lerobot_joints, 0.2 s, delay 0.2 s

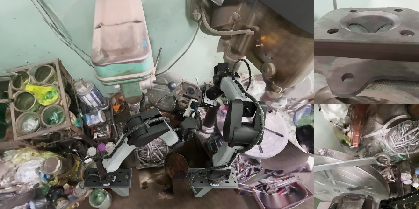R joints -5 95 72 -53 -18 99, 351 -217 61, 25 28 -93, -96 23 -19, 54. L joints -64 130 59 65 -62 15, 341 -128 47, 100 -3 -5, -5 -94 -34, 88. Camera -184 -11 817, 56 3 -83, 1 -100 -3
{"right_j1.pos": -4.8, "right_j2.pos": 95.4, "right_j3.pos": 71.8, "right_j4.pos": -52.8, "right_j5.pos": -17.5, "right_j6.pos": 98.9, "right_grip.pos": 58, "left_j1.pos": -64.2, "left_j2.pos": 129.8, "left_j3.pos": 59.0, "left_j4.pos": 65.2, "left_j5.pos": -62.3, "left_j6.pos": 15.0, "left_grip.pos": 94}

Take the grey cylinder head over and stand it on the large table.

{"right_j1.pos": -4.2, "right_j2.pos": 96.2, "right_j3.pos": 71.6, "right_j4.pos": -52.1, "right_j5.pos": -17.1, "right_j6.pos": 99.5, "right_grip.pos": 14, "left_j1.pos": -64.2, "left_j2.pos": 129.8, "left_j3.pos": 59.0, "left_j4.pos": 65.0, "left_j5.pos": -62.3, "left_j6.pos": 15.0, "left_grip.pos": 55}
